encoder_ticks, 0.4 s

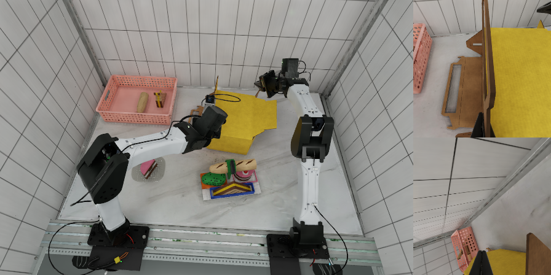R joints 1 145 134 -29 -33 63, 650 -190 140, 62 56 -55, -38 -40 -84, 0. L joints -47 101 74 -15 -32 -26, 393 14 174, 82 -9 -57, -11 -99 0, 2. Camera -145 0 856, 56 3 -83, 5 -100 1
2064,3696,3569,1719,1671,2765,0,1513,3199,2893,1883,1681,1754,2

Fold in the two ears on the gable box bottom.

2071,3727,3609,1662,1693,2762,0,1513,3199,2893,1883,1681,1754,0
